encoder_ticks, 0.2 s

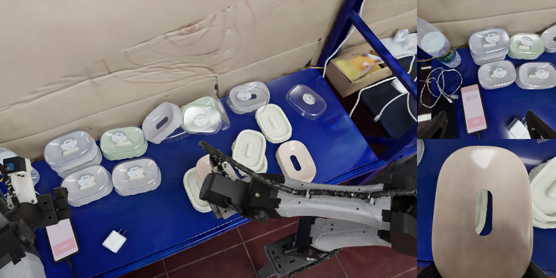R joints 52 66 39 -44 20 42, 190 -102 94, 46 2 -89, 11 -99 3, 80. L joints 19 64 60 -48 19 22, 297 297 224, 65 -11 -75, -16 -99 0, 91. Camera -41 45 922, 42 -17 -89, -38 -93 0
2638,2801,2495,1544,2278,2520,80,2269,2776,2728,1502,2259,2301,91

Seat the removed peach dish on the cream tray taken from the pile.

2704,2877,2532,1603,2339,2619,74,2269,2776,2728,1502,2259,2301,90
